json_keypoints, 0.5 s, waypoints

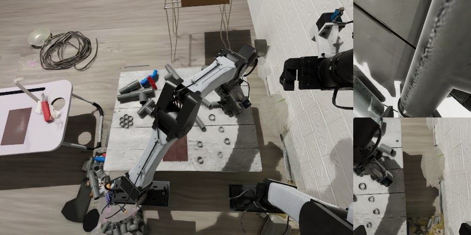R 273 -254 306, 45 1 -89, 0 -100 -1, 95. L 415 -110 22, 22 -2 -97, -61 77 -16, 37. Camera 0 0 700, 39 12 -91, 5 -99 -11
{"right": {"points": [218.6, -254.9, 412.5, 273.3, -196.6, 306.2, 272.8, -311.1, 304.8]}, "left": {"points": [388.1, -107.5, 139.4, 397.1, -88.0, 18.0, 432.2, -132.2, 26.9]}}

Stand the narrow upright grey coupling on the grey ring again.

{"right": {"points": [218.6, -254.8, 412.5, 273.3, -196.4, 306.2, 272.8, -311.0, 304.8]}, "left": {"points": [387.3, -107.4, 137.4, 397.6, -89.3, 16.3, 429.6, -130.1, 24.3]}}
